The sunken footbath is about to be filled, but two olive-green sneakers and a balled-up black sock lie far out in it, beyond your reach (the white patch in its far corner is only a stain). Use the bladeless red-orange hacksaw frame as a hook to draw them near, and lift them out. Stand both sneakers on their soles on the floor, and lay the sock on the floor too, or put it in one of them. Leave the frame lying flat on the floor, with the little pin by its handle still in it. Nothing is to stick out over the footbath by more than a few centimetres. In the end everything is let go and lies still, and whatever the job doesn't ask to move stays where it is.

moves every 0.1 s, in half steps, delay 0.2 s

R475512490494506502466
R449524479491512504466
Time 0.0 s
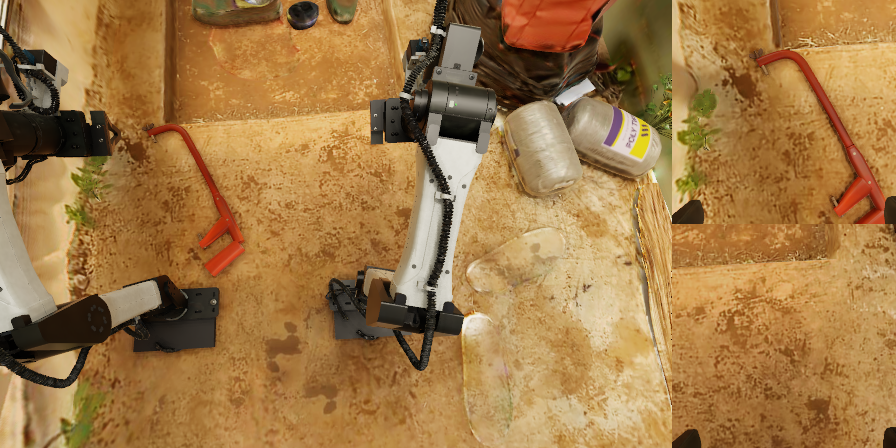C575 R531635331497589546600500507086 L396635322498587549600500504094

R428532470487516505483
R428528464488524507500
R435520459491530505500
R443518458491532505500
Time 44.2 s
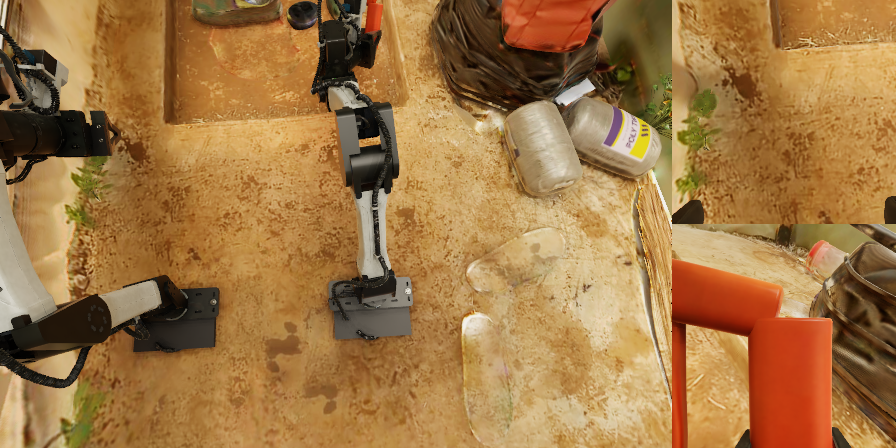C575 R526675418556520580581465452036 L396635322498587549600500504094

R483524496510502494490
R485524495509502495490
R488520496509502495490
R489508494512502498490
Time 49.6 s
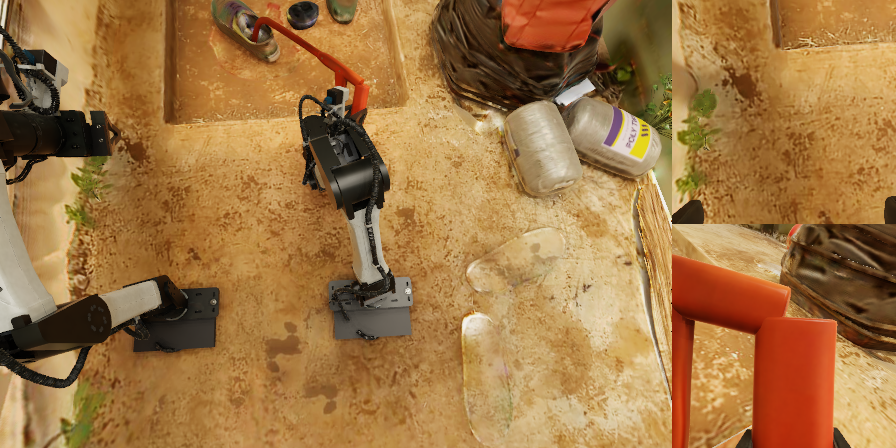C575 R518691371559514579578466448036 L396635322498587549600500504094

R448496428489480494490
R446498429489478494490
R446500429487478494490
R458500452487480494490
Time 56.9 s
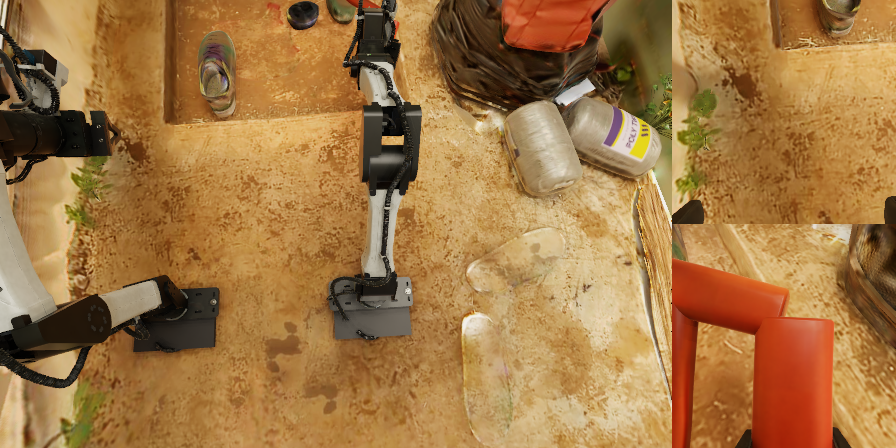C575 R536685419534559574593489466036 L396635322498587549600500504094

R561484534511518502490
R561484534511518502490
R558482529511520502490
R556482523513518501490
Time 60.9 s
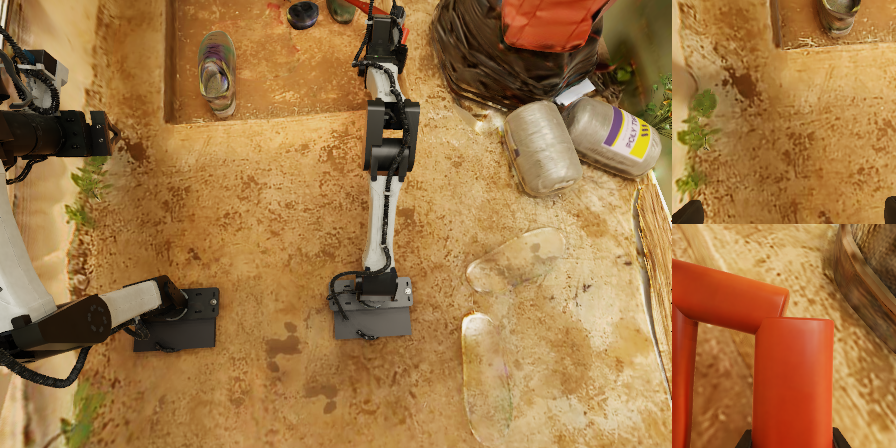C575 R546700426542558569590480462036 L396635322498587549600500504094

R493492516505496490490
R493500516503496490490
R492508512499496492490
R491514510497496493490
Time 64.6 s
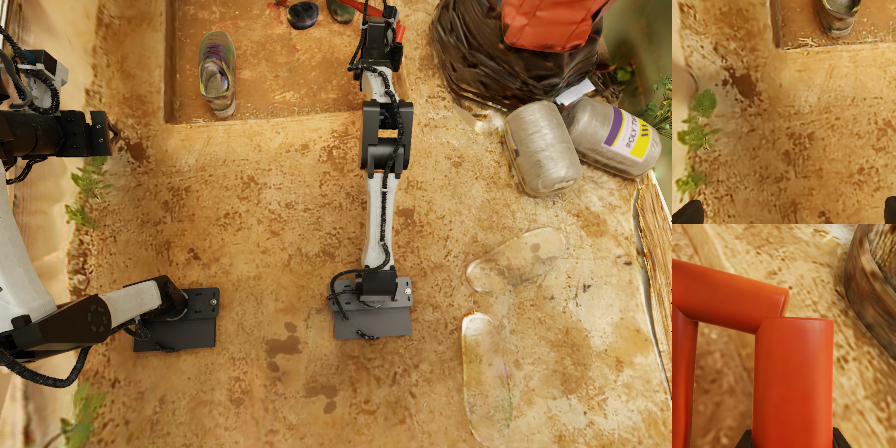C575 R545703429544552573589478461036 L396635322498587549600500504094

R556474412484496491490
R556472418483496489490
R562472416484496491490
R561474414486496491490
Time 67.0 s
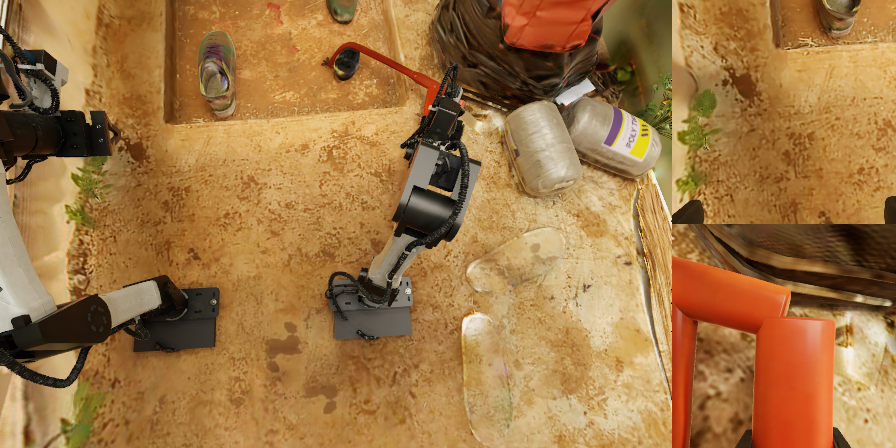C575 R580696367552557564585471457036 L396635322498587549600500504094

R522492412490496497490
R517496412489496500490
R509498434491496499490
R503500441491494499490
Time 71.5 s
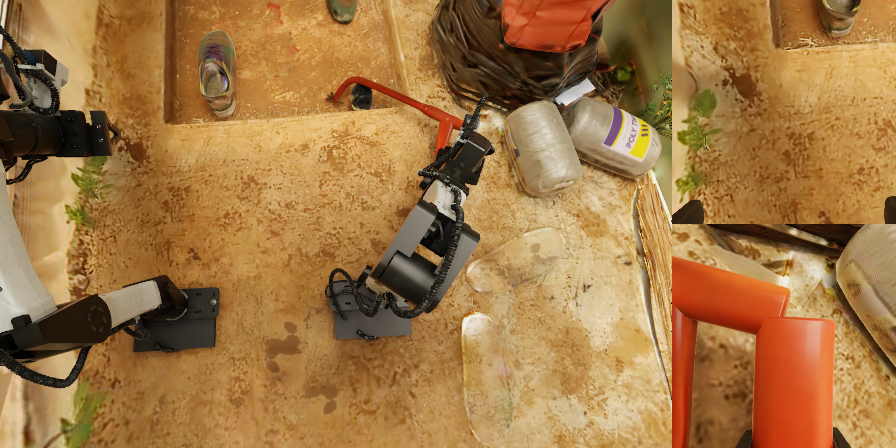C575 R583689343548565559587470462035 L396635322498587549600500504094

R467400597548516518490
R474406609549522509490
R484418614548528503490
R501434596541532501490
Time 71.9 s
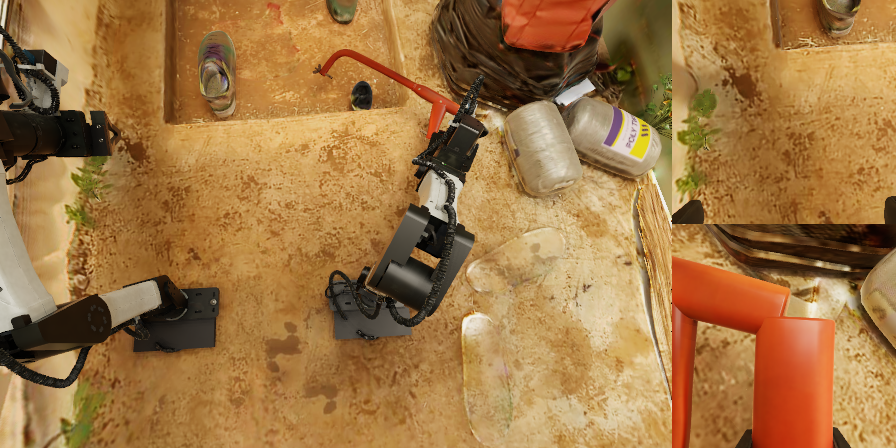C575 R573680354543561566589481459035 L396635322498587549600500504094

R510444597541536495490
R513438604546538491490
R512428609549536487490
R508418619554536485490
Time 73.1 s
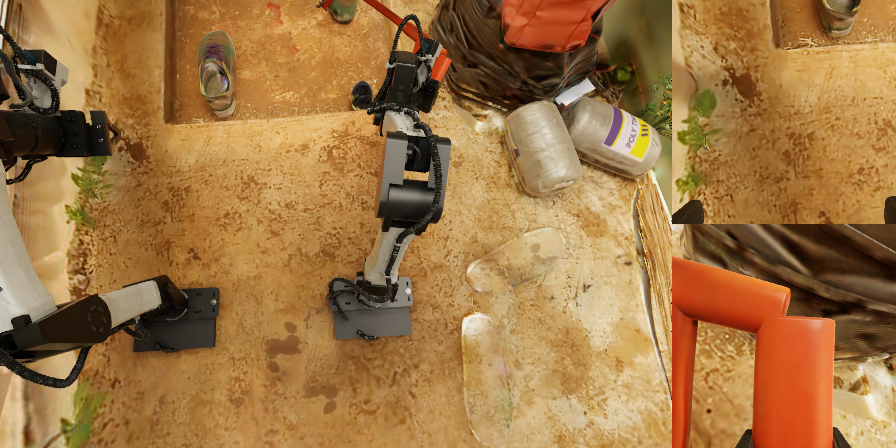C575 R563678390566541563575471440035 L396635322498587549600500504094

R486434596556538489490
R484440592553536488490
R486444585551536489490
R492448561546532491490
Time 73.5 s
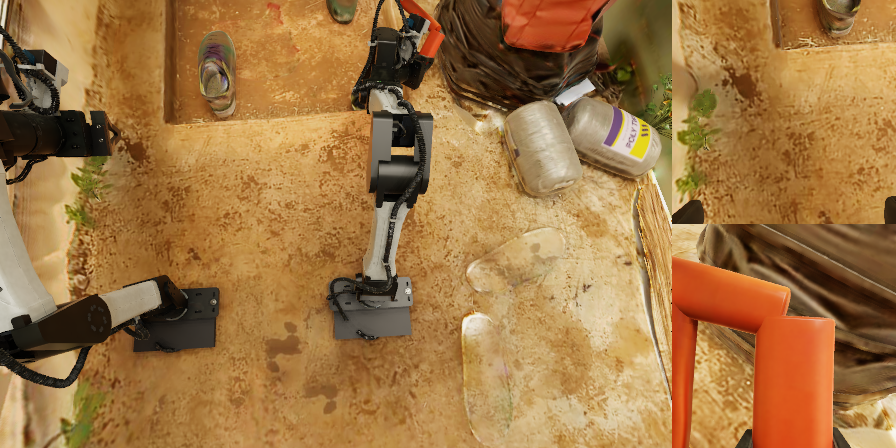C575 R558675406575529560567470432035 L396635322498587549600500504094

R495452547543530494490
R496456538541528495490
R496458538542526497490
R493466531538522498490
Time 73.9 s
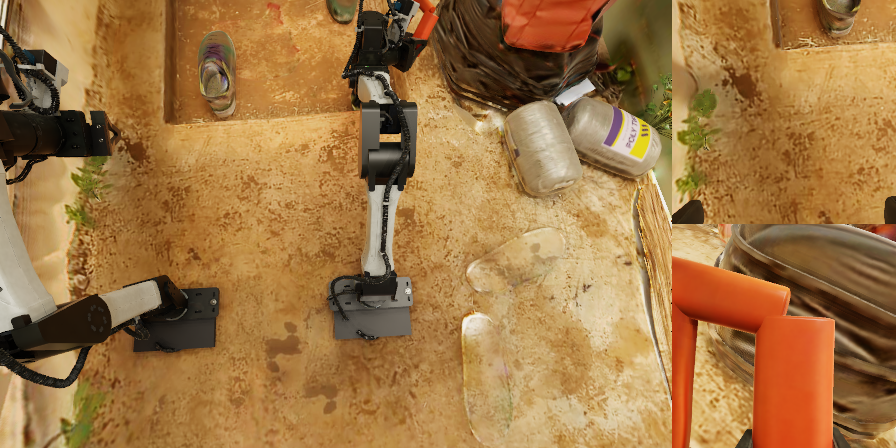C575 R556672416581520556559470425035 L396635322498587549600500504094

R490472525536520499490
R491474521535518501490
R493476520535518501490
R494476517536518503490
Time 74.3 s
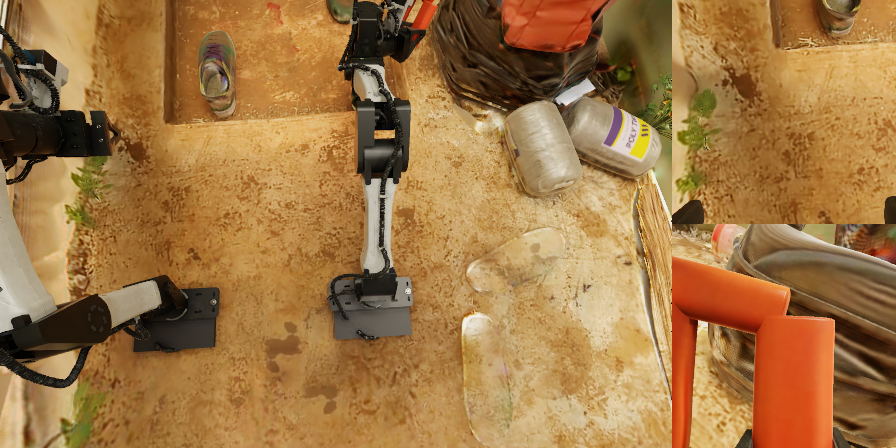C575 R555671421583515554556470423035 L396635322498587549600500504094

R494478517536518503490
R492480514533518502490
R493484509531516503490
R494488502527514504490
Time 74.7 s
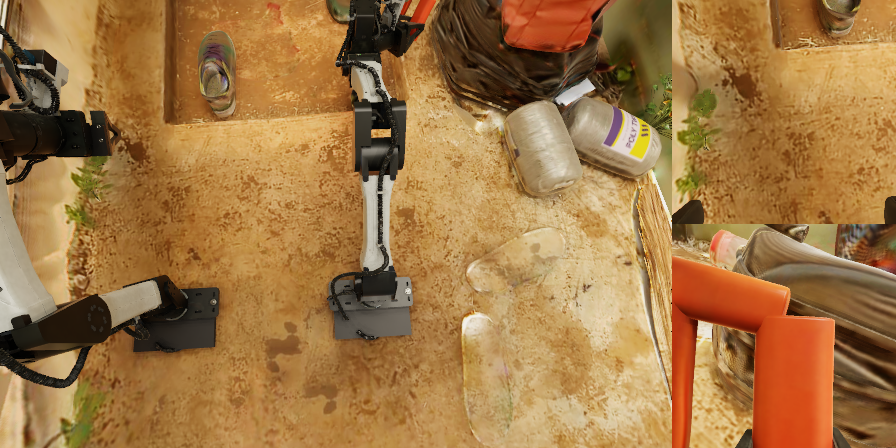C575 R554670423584512553554471421035 L396635322498587549600500504094

R496490500528512506490
R497488499528512506490
R497488499529512508490
R497488499529512508490
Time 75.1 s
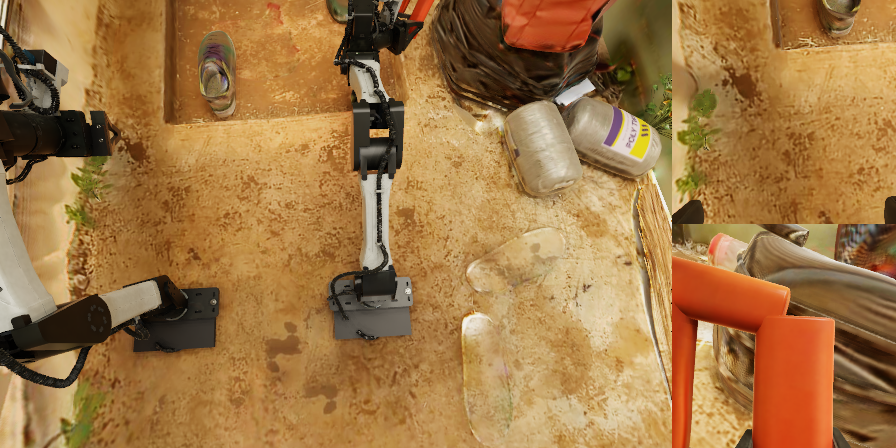C575 R554670424585512552553470420035 L396635322498587549600500504094

R497488499531512507490
R497488499531512507490
R497488499531512507490
R497488499531512507490
R497488499531512507490
R497488499529510508490
R498486501526508507490
R500482500522506507490
R501480502519504505490
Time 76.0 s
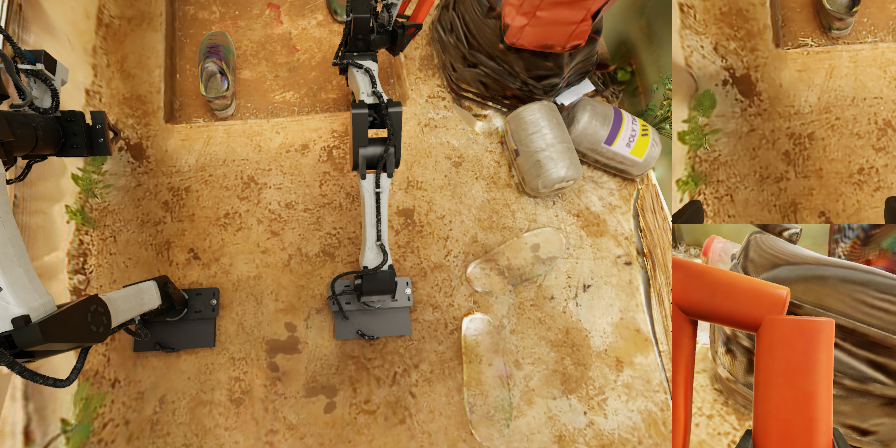C575 R554671424586510549550474418036 L396635322498587549600500504094

R501484502517502504490
R501488502516502502490
R501490502514500503490
R501490502514500503490
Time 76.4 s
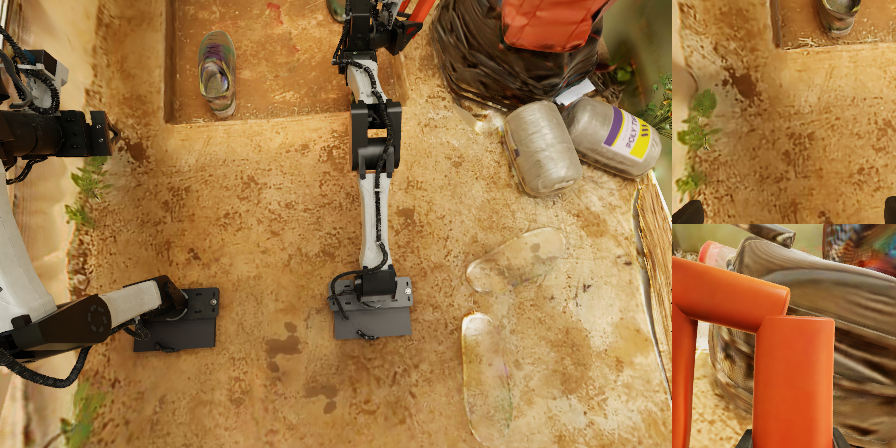C575 R554670424587509549549477416036 L396635322498587549600500504094

R501492502511500502490
R501494502511500502490
R500494500510500503490
R500496500510500503490
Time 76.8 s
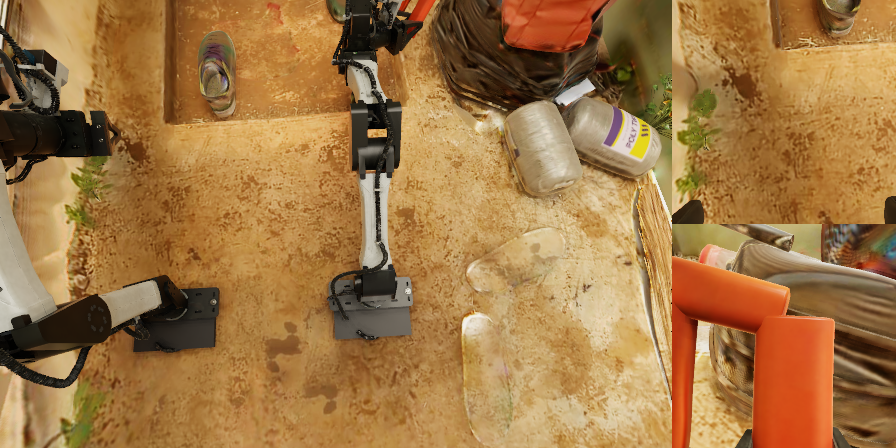C575 R554669424587509549549478416036 L396635322498587549600500504094

R500498500510500503490
R500496500510500503490
R499516503502500499490
R497538503497500497490
R496556506491500493490
R495570508486500491490
R493570509486500491490
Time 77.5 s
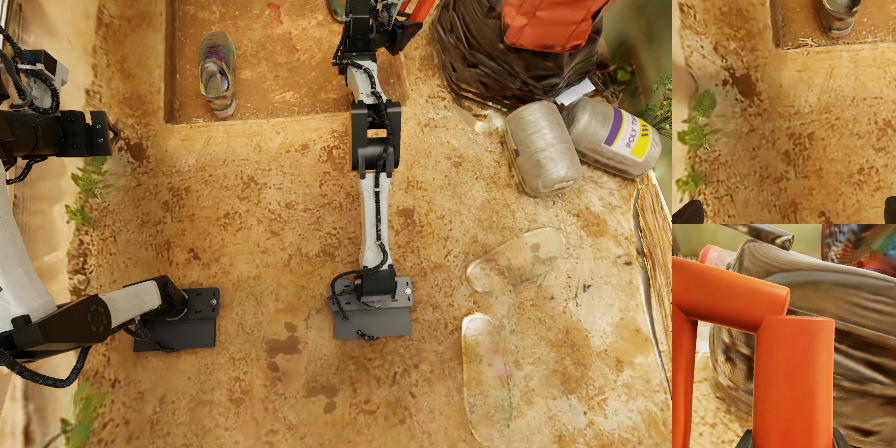C575 R554672424587508548549476416036 L396635322498587549600500504094

R493552509488500492490
R495522508498500494490
R495502508503500497490
R496506506500500496490
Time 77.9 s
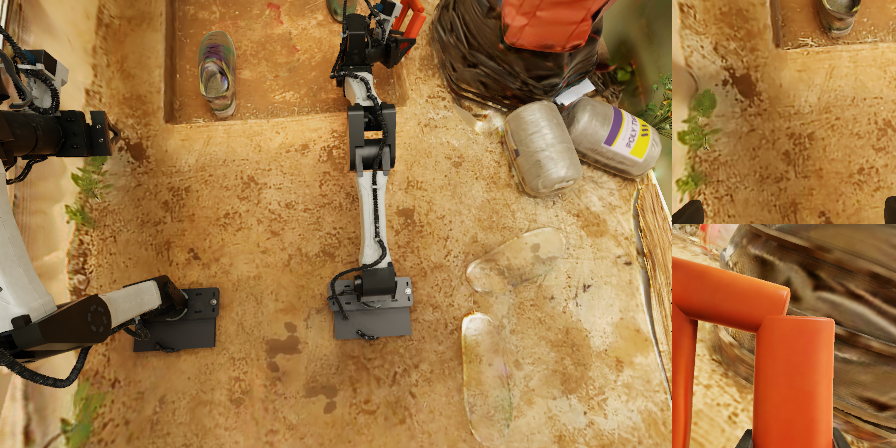C575 R553684425587510548548465419036 L396635322498587549600500504094

R496514506500500496490
R495516504
R495518504499500496490
R495520504496500495490
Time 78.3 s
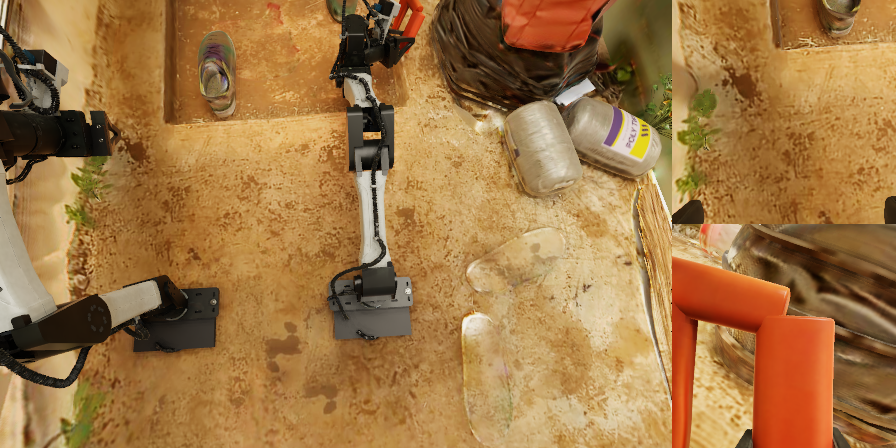C575 R553685426588508547547465419036 L396635322498587549600500504094

R495522504494498496490
R495528504492498497490
R496520501
R497512503
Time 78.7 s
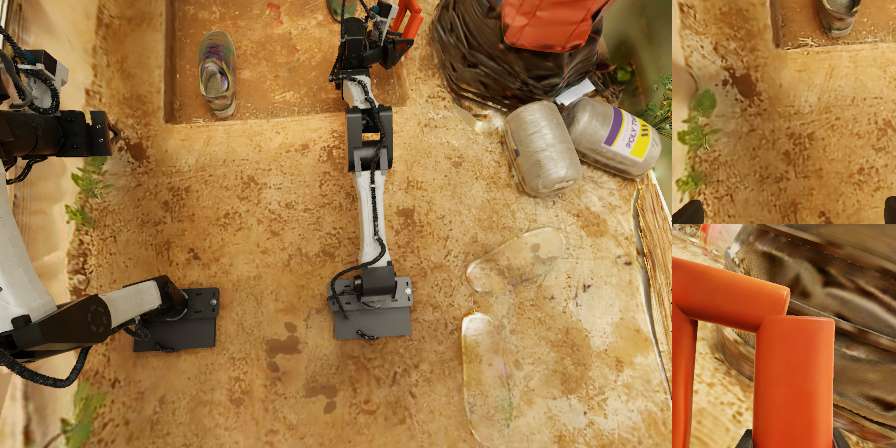C575 R552687426588508547546462420036 L396635322498587549600500504094

R497510503
R495510504
R497510503
R497510503
R497510503
R497510503
R495510504
R497510503
R497508503
R497508503
R497508503
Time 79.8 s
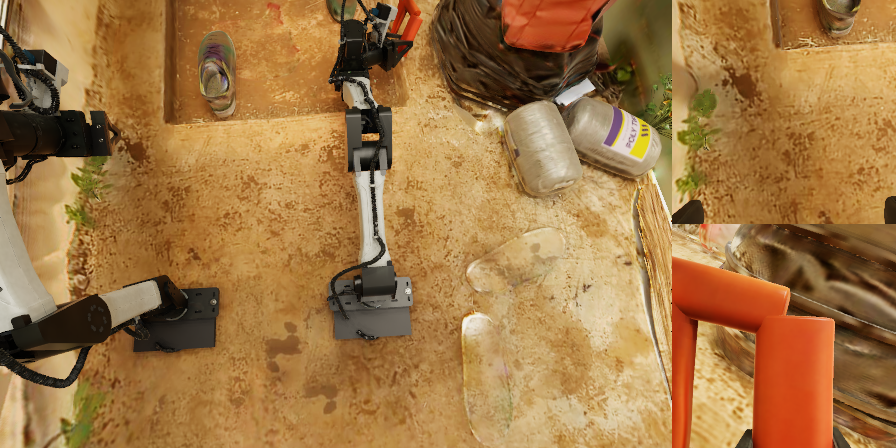C575 R552688426588508547546462420036 L396635322498587549600500504094

R497508503
R497506503
R497506503
R497506503
R496506501
R496506501
R497506503
R497508503
R496506501
R496506501
R496506501
R496506501
R496506501
R497506482
R496506463494498500490
R495502442492500501490
R495474431487500499490
R497458431483500496490
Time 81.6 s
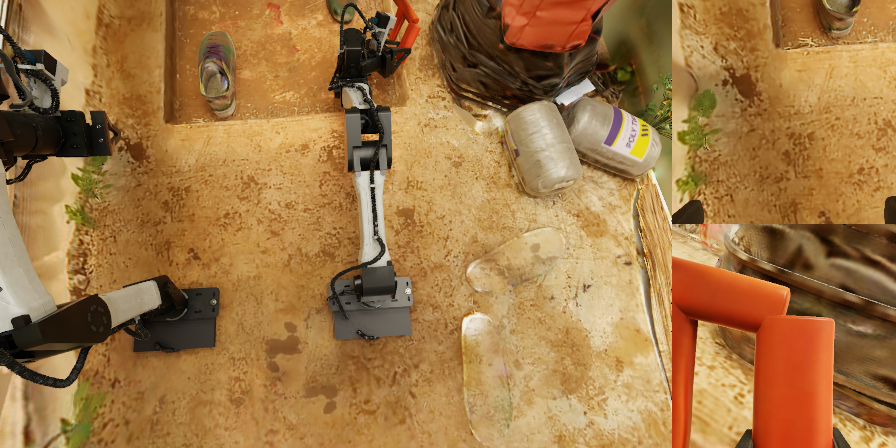C575 R552694420588508548547467419036 L396635322498587549600500504094

R497458432483500496490
R496464441486500497490
R497470458486500497490
R496470463488500496490
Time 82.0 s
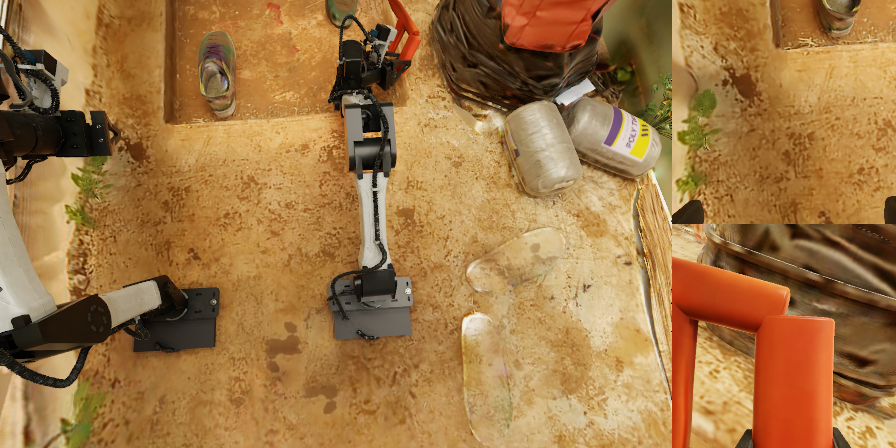C575 R552692412588510547548465419036 L396635322498587549600500504094

R495472465488500496490
R496470461488500496490
R495470465486500497490
R495470465486500497490
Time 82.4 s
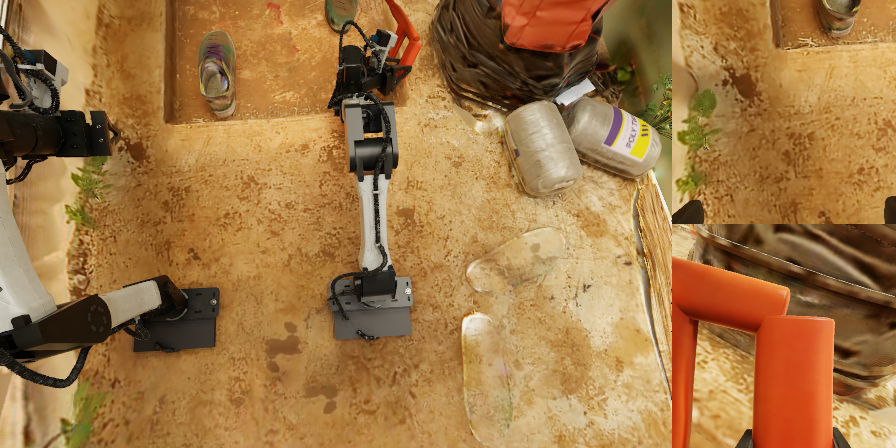C575 R551691409588510547547465419036 L396635322498587549600500504094

R496470467486500497490
R495472465488500496490
R495474470488500496490
R495474476488500496490
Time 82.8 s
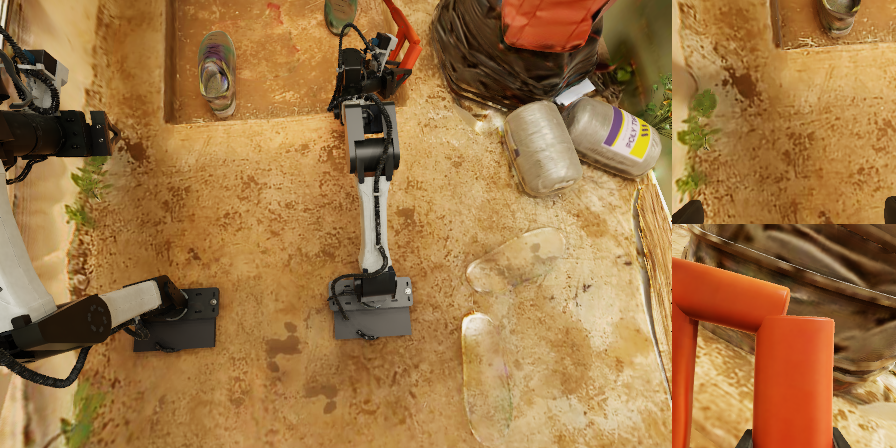C575 R551691406588510547547464419036 L396635322498587549600500504094

R496474480488500496490
R497474482488498496490
R497474482488498496490
R495474483488498496490
R496472484488498496490
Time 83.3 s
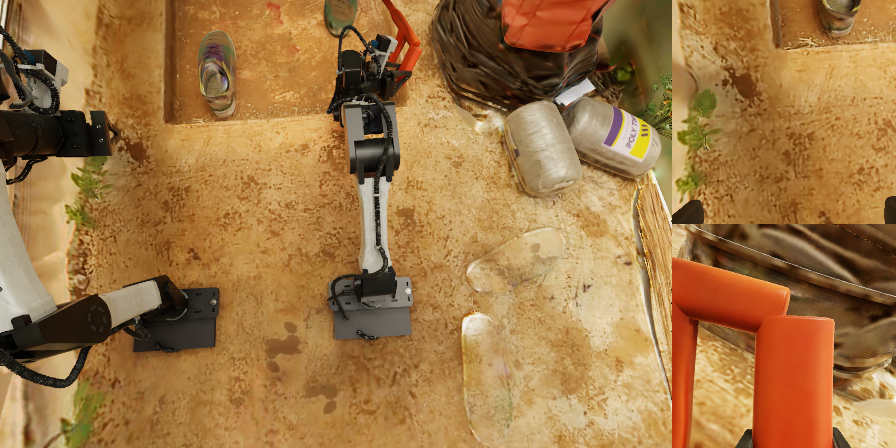C575 R551691405588510547547464419036 L396635322498587549600500504094

R496472484488498496490
R496472484488498496490
R496472484488498496490
R496474489488500496490
R496482495490500497490
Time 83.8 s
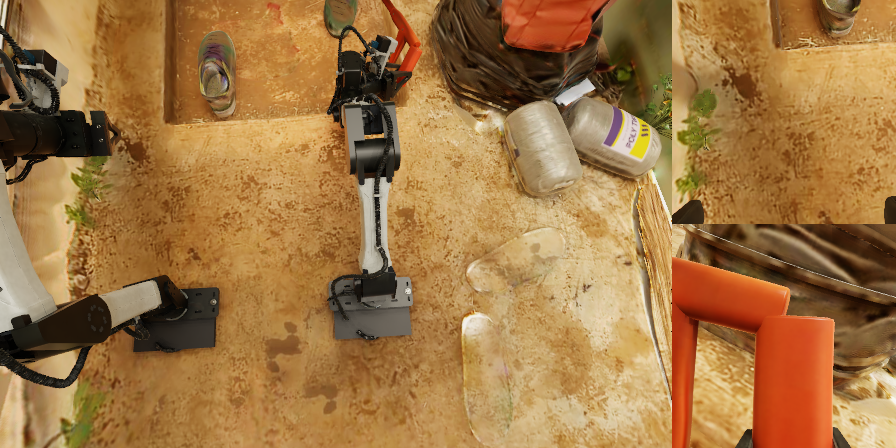C575 R551689403588510547547463420036 L396635322498587549600500504094

R497492497493500498490
hold
hold
R506500528
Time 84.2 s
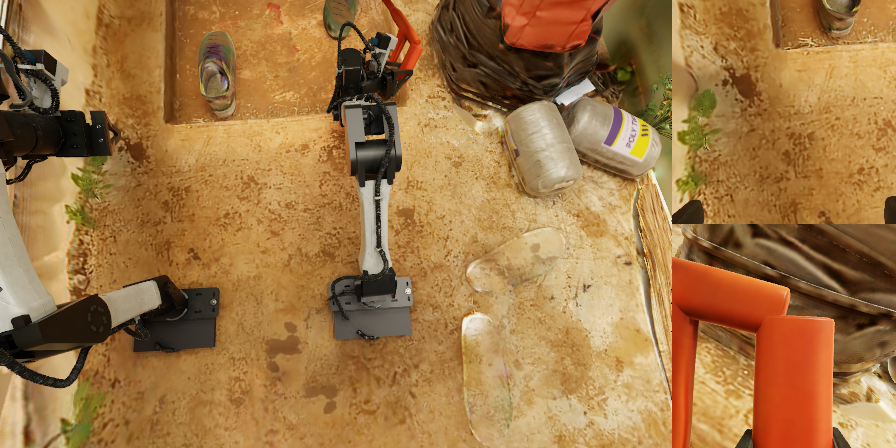C575 R551688403588510546546461420036 L396635322498587549600500504094

R514504557
R515504561
R523524575501498502490
R532546578
R527552564504500505490
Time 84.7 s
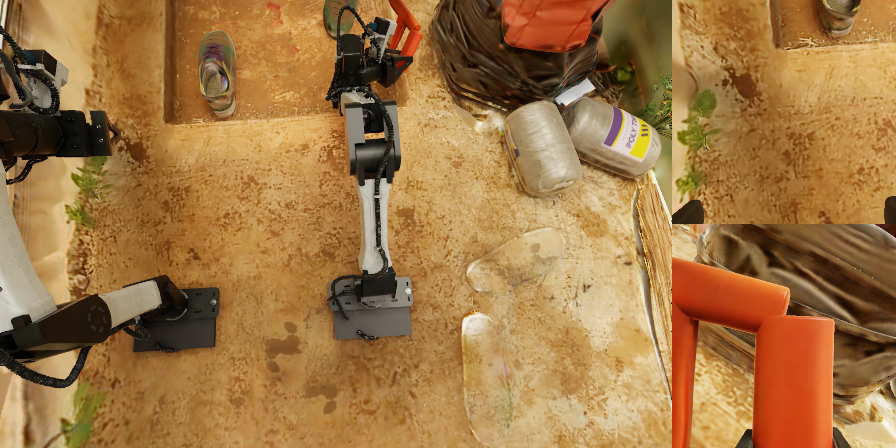C575 R550682412588510547546458422036 L396635322498587549600500504094

R511546549505496507490
R490542540504490505490
R473542541504488505490
R458546542504484505490
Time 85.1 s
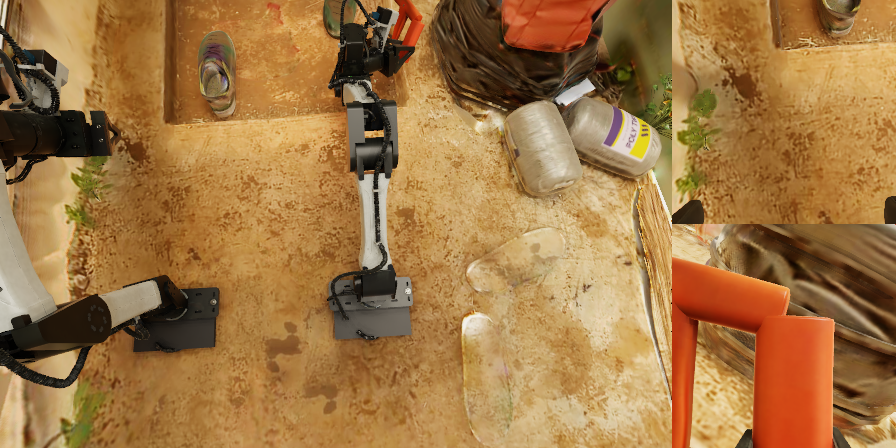C575 R552683418588510547547458422036 L396635322498587549600500504094

R447546540505478507490
R437546542505474507490
R431544542503468507490
R425544544503460507490
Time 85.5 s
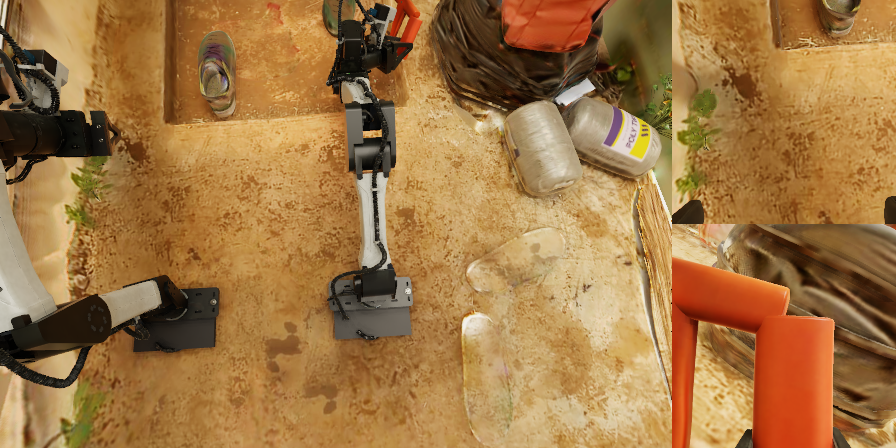C575 R550683419587510548547458423036 L396635322498587549600500504094

R422544543501454508490
R421544539501450508490
R423536534499446509490
R421524533497440508490
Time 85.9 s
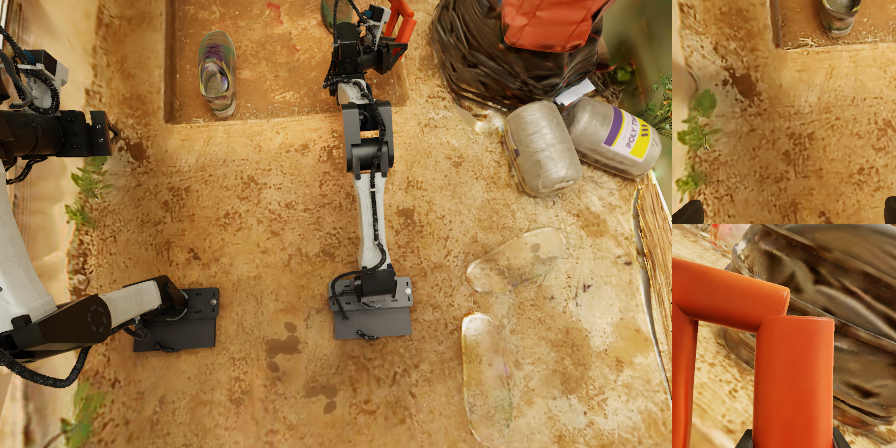C575 R547686420585510552551460424036 L396635322498587549600500504094

R418514532493436505490
R419510529493434503490
R424510521493436503490
R428512513494438502490
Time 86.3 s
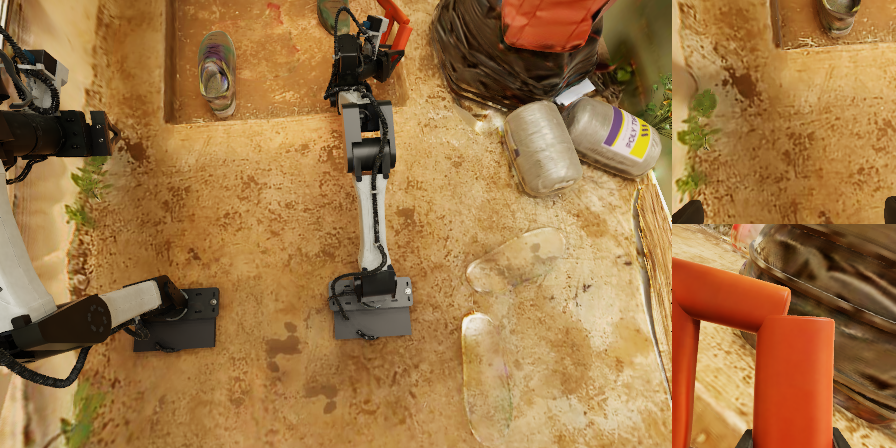C575 R544688417577512563562462431036 L396635322498587549600500504094

R433512505494442502490
R439512502496448500490
R446510504496452500490
R451508506496458500490
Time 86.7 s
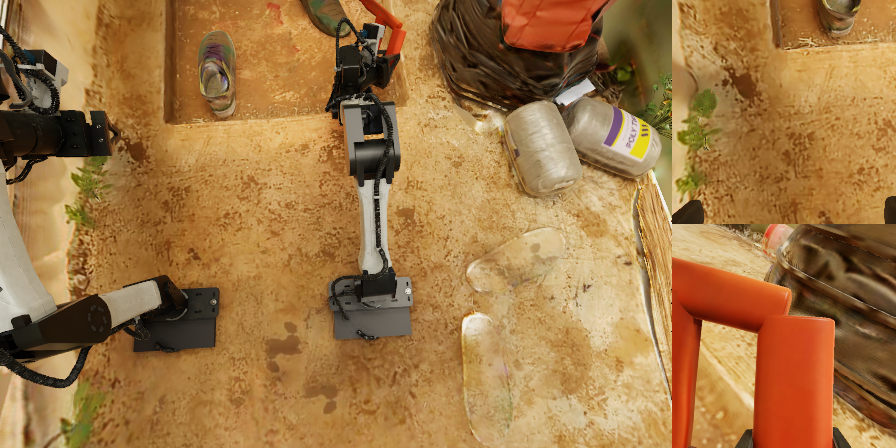C575 R541688413568514572571463440036 L396635322498587549600500504094

R454508509496460500490
R456508509495462498490
R458510508497462499490
R460510507497464499490
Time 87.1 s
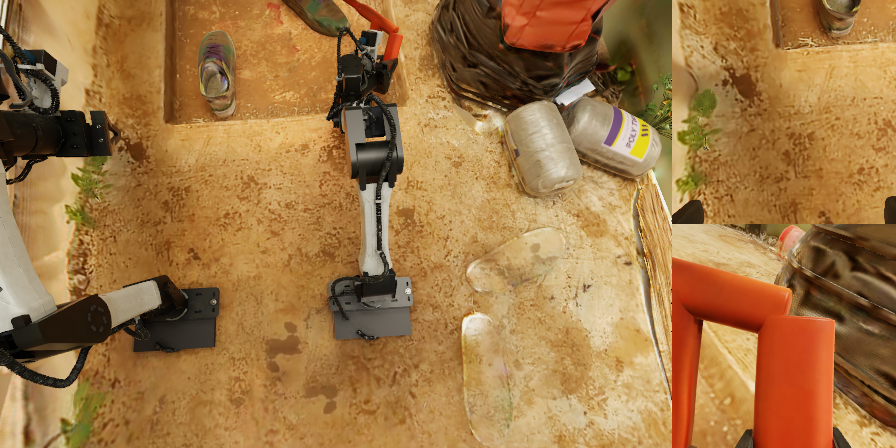C575 R539688410563514576574463445036 L396635322498587549600500504094

R461510509497466497490
R463508515495468498490
R464508518495470498490
R465508520495470498490
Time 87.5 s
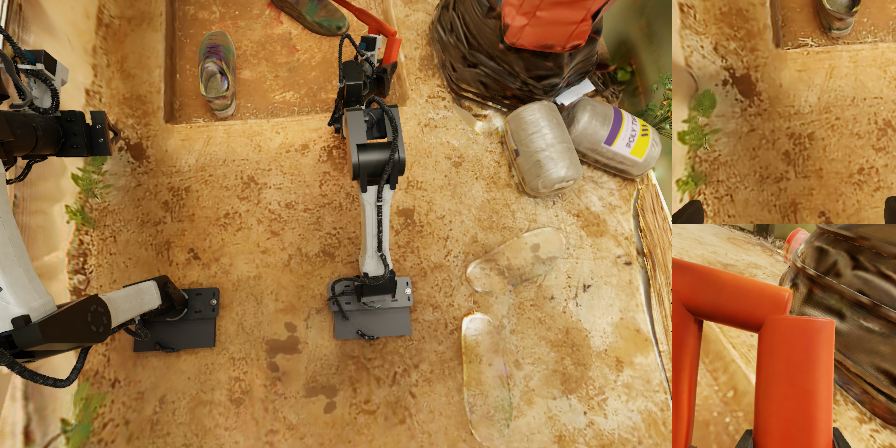C575 R539688408561514578576463447036 L396635322498587549600500504094

R465508520496470500490
R465510520496472500490
R462510519496472500490
R462510519496472500490
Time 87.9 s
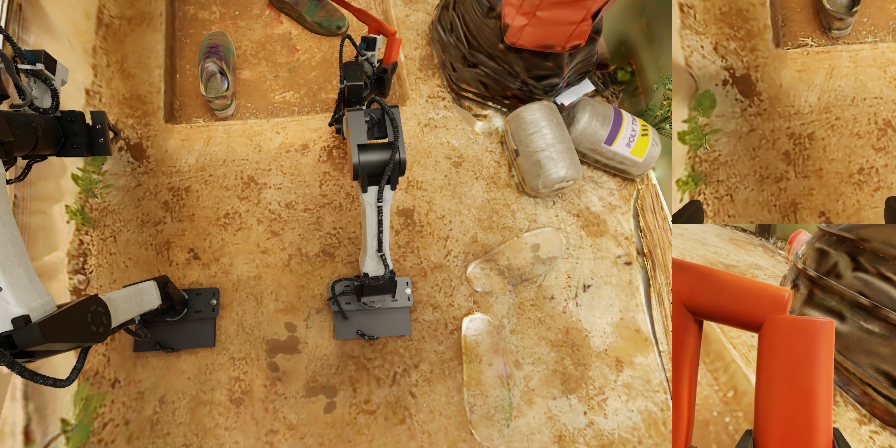C575 R539688409561514578576463447036 L396635322498587549600500504094

R462510519496472500490
R463510521496472500490
R463510521496472500490
R463510521496472500490
R462510519496472500490
R462510519496472500490
R462510519496472500490
R462510519496474500490
R462510519496474500490
R462510519496474500490
R462510519496474500490
R462510519496474500490
R464510518496474500490
R464510518496474500490
R464510518496474500490
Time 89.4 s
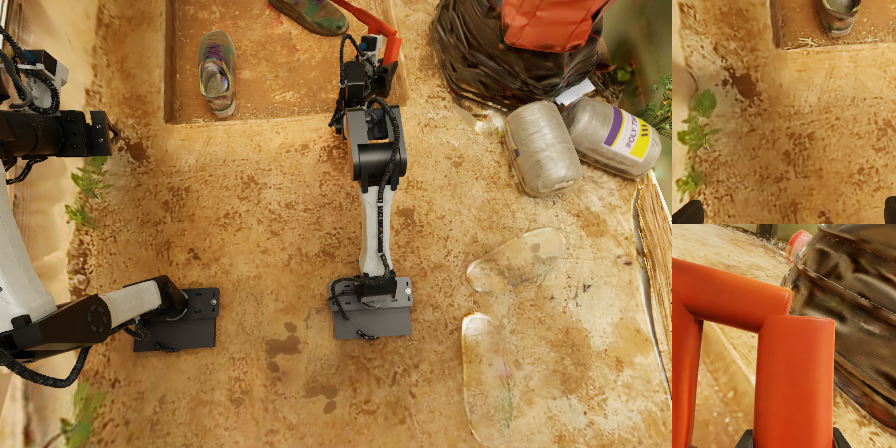C575 R539688409560514579577462448036 L396635322498587549600500504094

R464512518496476500490
R463512516496476500490
R462512517496476500490
R463514516496478501490
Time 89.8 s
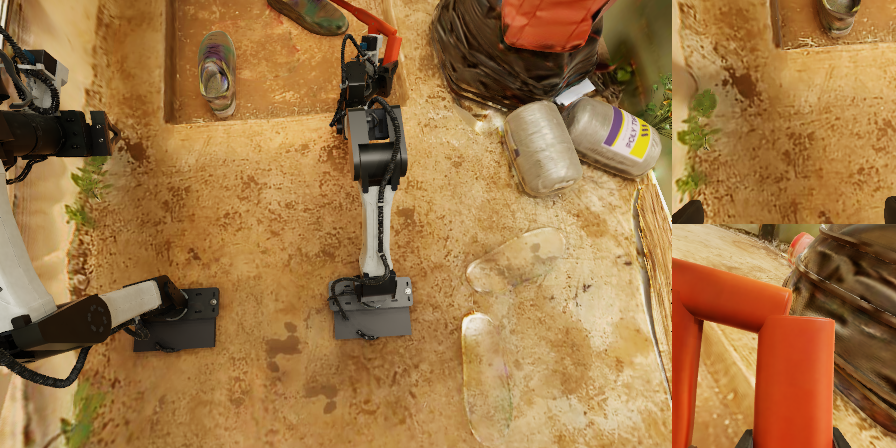C575 R539687409559513579577462449036 L396635322498587549600500504094

R463514516496478501490
R434512513498482501490
R405512509499486498490
R398512508499488498490
R390512487500492500490
R391514469498494501490
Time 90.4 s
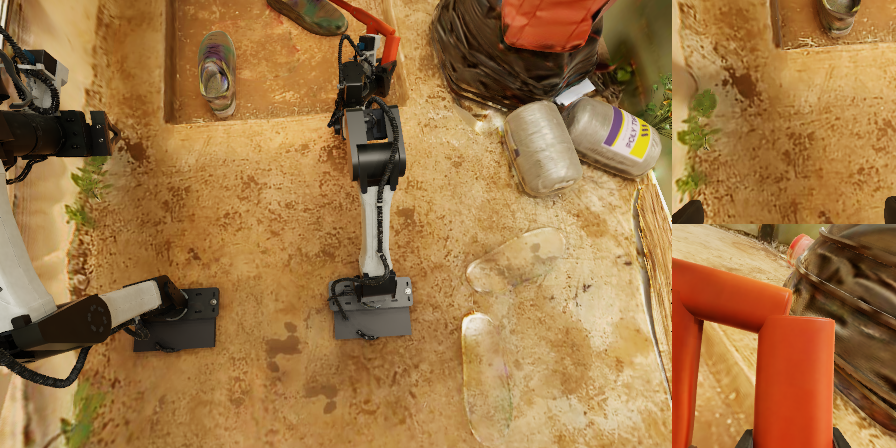C575 R534686408561512578575461447036 L396635322498587549600500504094

R406516464499494503490
R419518448499496503490
R427516438497496503490
R433516427497498503490
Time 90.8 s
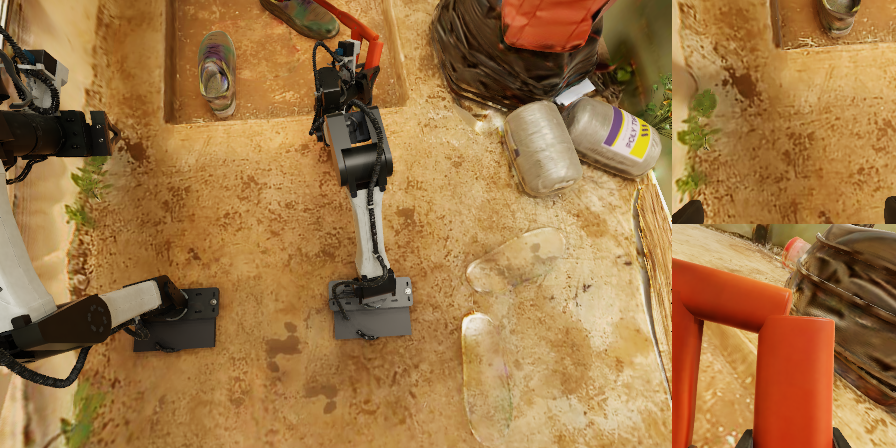C575 R524686400564510576573461443036 L396635322498587549600500504094

R447514448
R459516443496498501490
R466516436496502501490
R471516430
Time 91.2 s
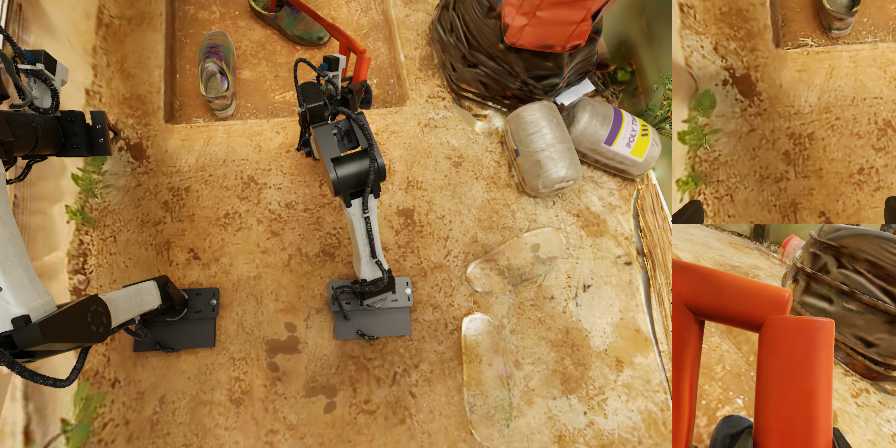C575 R517686390565511575572462443036 L396635322498587549600500504094

R478514423496506501490
R489516416496506501490
R498516430496506501490
R512516427497508499490
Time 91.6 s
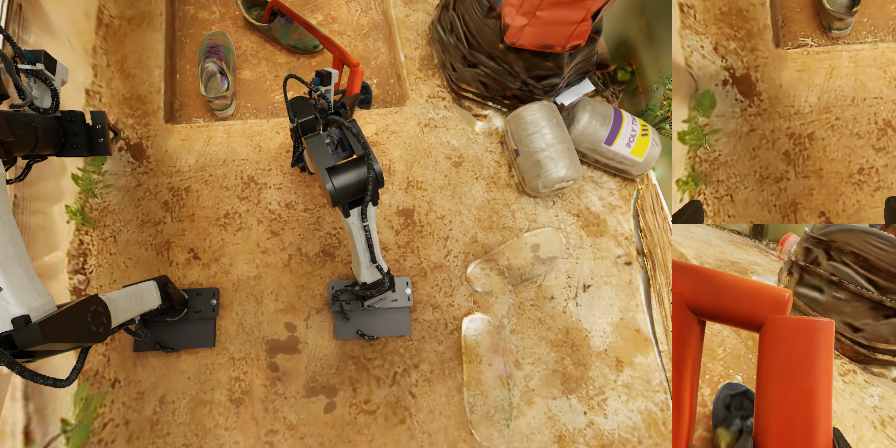C575 R513686378565511576573462443036 L396635322498587549600500504094

R525514421497510499490
R528514433497510499490
R537510430497512497490
R546510424497514497490
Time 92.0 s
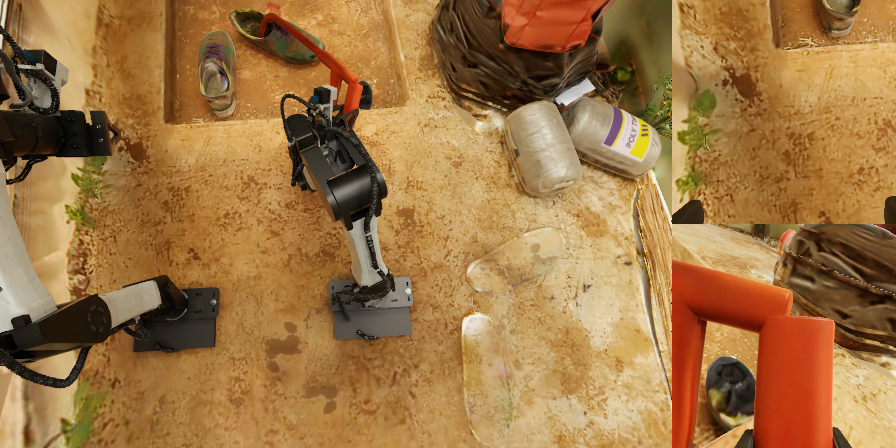C575 R514686368563512577575463445036 L396635322498587549600500504094

R544512436499516496490
R547510439499516496490
R551508444499516496490
R557506437498516494490
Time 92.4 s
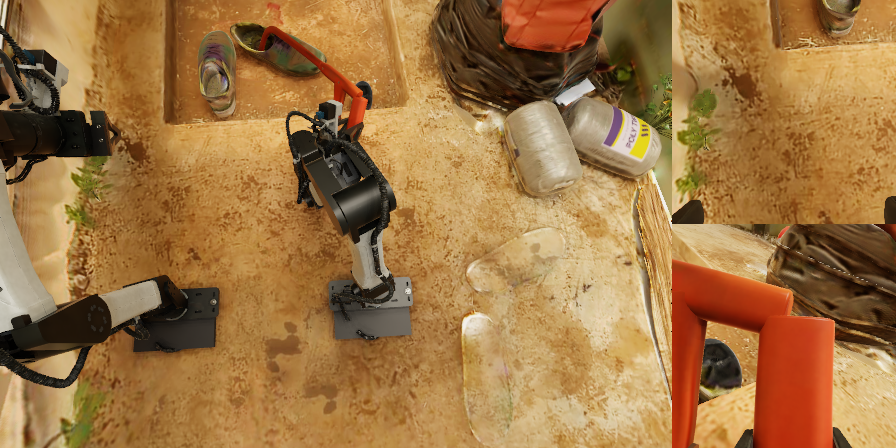C575 R517686360561513578576463446036 L396635322498587549600500504094

R548506453498518494490
R547506460498518494490
R546506465498520494490
R550506459498520494490
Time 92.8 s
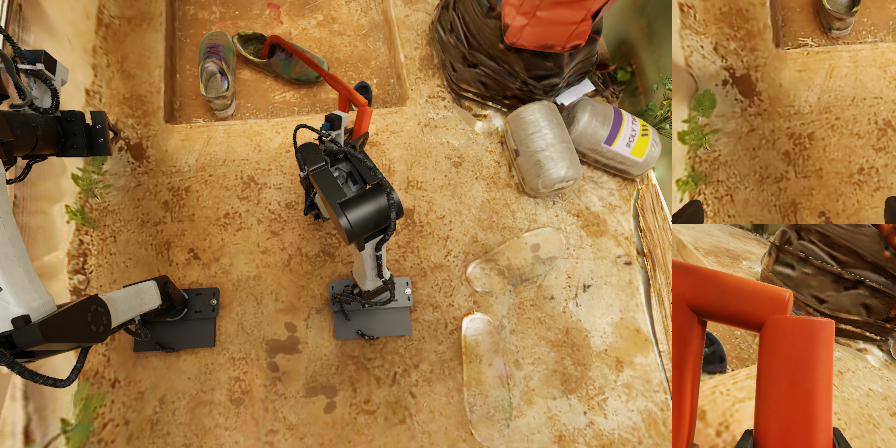C575 R519685356561513579576463447036 L396635322498587549600500504094

R550508463498520494490
R549508466499522496490
R549508466499522496490
R549508466498522494490
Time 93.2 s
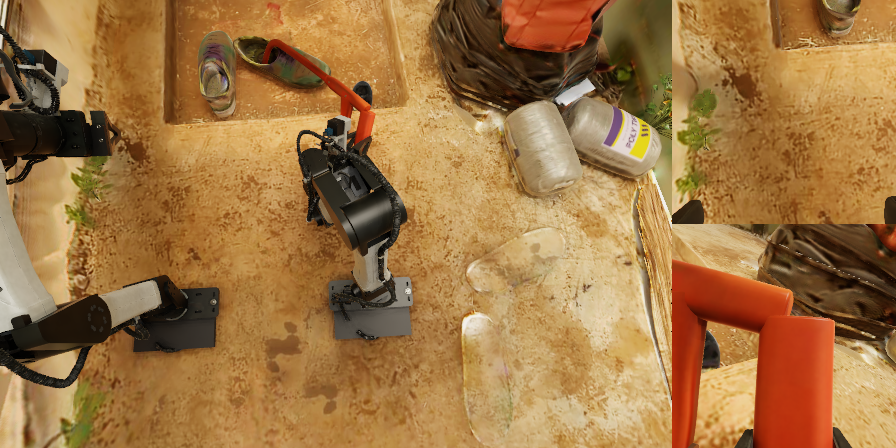C575 R521685352560513579577462448036 L396635322498587549600500504094

R549508466499522496490
R547508471499522496490
R544508474499522496490
R543508479499522496490
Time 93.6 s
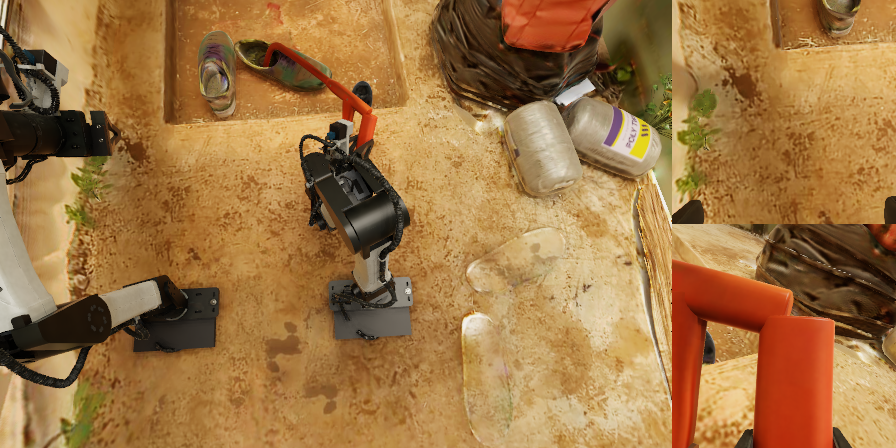C575 R522685350560513579577462449036 L396635322498587549600500504094

R541510480499522496490
R541510480499522496490
R541508480499522496490
R541508480499522496490
R541508480499522496490
R540508480499522496490
R540510480499522496490
R540508480499522496490
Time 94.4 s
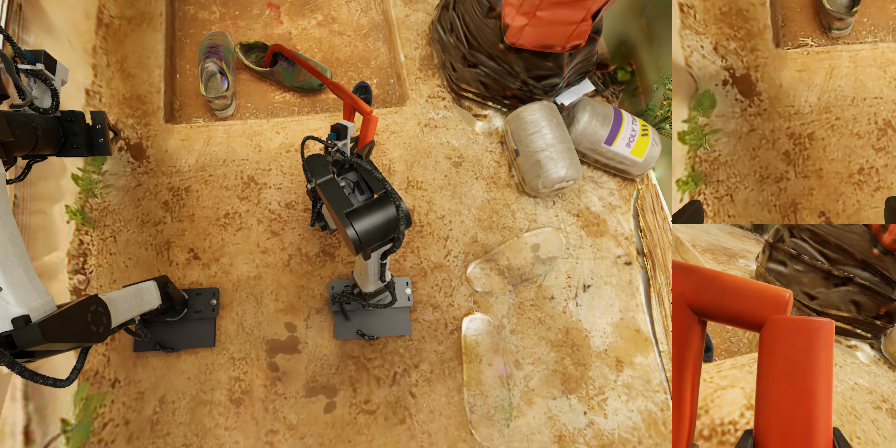C575 R522685350559513579577462449036 L396635322498587549600500504094

R539508478499522496490
R558506473498512494490
R578502468496504495490
R588498468495496493490
R584494474495490491490
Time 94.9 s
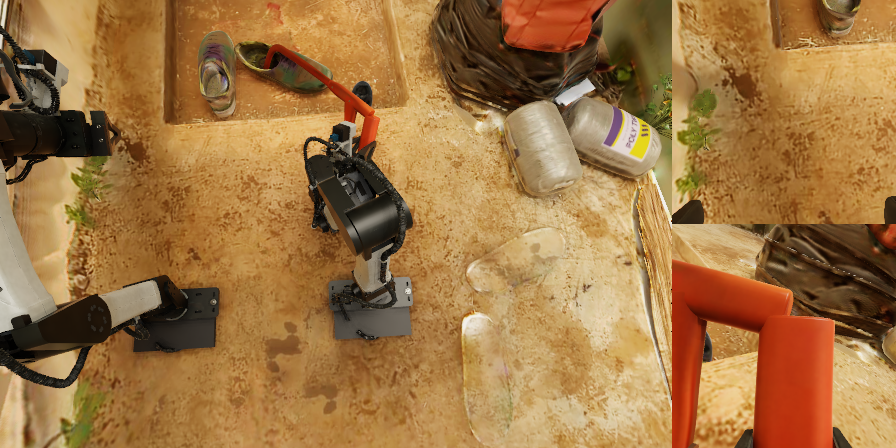C575 R526685348557514581579463451036 L396635322498587549600500504094

R577494487495484491490
R571494494495478491490
R547496499497484493490
R534498506497482493490
